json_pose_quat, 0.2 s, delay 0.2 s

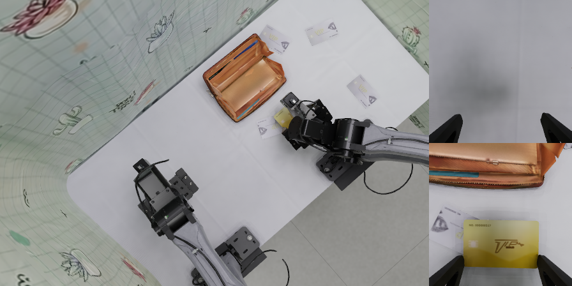R 163 -169 41, 49 -3 -87, 3 -100 6, 86. L 240 224 117, 25 0 -97, 0 -100 0, 91. Camera 173 115 1280, 7 -5 -100, -65 -76 0
{"right": {"position": [0.163, -0.169, 0.041], "rotation": [0.023, 0.967, 0.023, 0.252], "gripper": 0.086}, "left": {"position": [0.240, 0.224, 0.117], "rotation": [0.002, -0.992, 0.001, -0.127], "gripper": 0.091}}

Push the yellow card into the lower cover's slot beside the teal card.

{"right": {"position": [0.167, -0.168, 0.053], "rotation": [0.008, 0.961, 0.003, 0.276], "gripper": 0.079}, "left": {"gripper": 0.092}}
